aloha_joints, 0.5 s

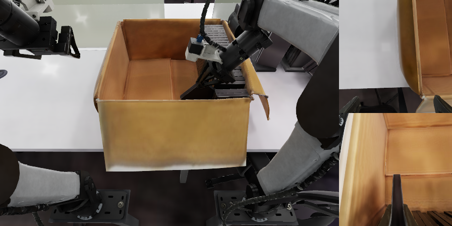R joints 7 98 88 -78 -40 -83, 297 -84 203, -6 63 -77, 100 3 -5, 15. L joints 13 77 99 -85 7 12, 275 274 318, 47 -2 -88, 0 -100 2, 93. Camera -80 -2 565, 59 2 -80, 1 -100 -1
[0.229, 1.352, 1.729, -1.478, 0.126, 0.202, 1.00, 0.124, 1.707, 1.528, -1.365, -0.692, -1.451, 0.16]

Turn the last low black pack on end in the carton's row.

[0.229, 1.352, 1.729, -1.478, 0.126, 0.202, 1.00, -0.088, 1.722, 1.665, -1.629, -0.646, -1.736, 0.13]
